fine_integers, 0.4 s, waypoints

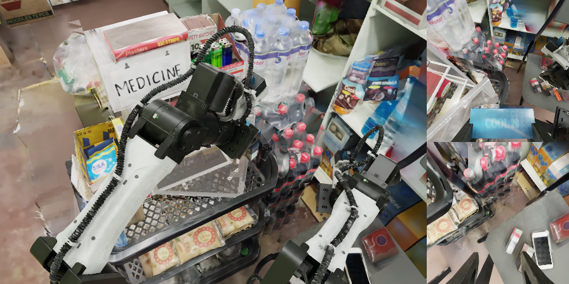R 175 -409 135, 50 -15 -85, -39 -92 -6, 47. L 272 -203 357, 34 -68 -65, -90 -43 -2, 51. Camera -127 -4 855, 60 -20 -77, -30 -95 1
17488,-40949,13456,29126,-6227,8367,4732,27221,-20310,35720,21161,-13588,10001,5064

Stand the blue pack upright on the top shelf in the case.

21560,-38046,20456,27395,-2799,14105,4762,25964,-20960,33320,20954,-14503,8787,4736
